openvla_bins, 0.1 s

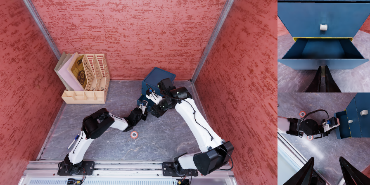R 100 100 729, -30 37 88, 68 -56 47, 61. L 55 126 975, 51 -38 77, 84 42 -35, 8. Camera 881, 0 -64 -77

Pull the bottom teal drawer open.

128 128 128 128 128 128 176 121 137 123 128 127 129 0
